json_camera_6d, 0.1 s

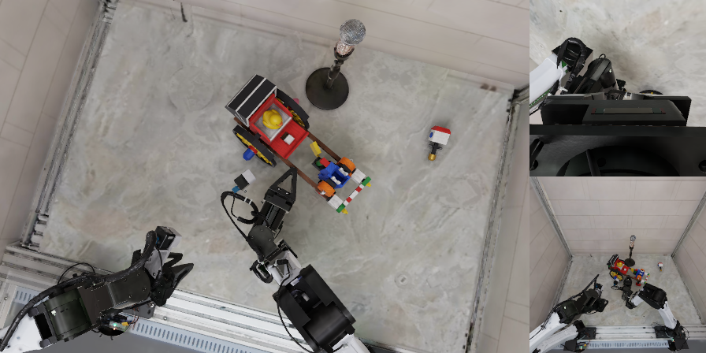R 66 -8 1037, 45 -88 11, -1 12 99, 29. L -169 179 896, 63 -19 75, -72 -51 47, 30. Camera 1139, 0 -13 -99
{"right": {"position": [0.066, -0.008, 1.037], "rotation": [0.891, 0.452, -0.046, -0.008, 0.118, 0.993], "gripper": 0.029}, "left": {"position": [-0.169, 0.179, 0.896], "rotation": [-0.290, 0.841, 0.456, -0.721, -0.505, 0.474], "gripper": 0.030}}

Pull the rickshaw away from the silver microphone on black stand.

{"right": {"position": [0.069, -0.016, 1.041], "rotation": [0.895, 0.442, -0.070, 0.007, 0.141, 0.990], "gripper": 0.028}, "left": {"position": [-0.169, 0.179, 0.893], "rotation": [-0.288, 0.839, 0.461, -0.717, -0.508, 0.477], "gripper": 0.030}}
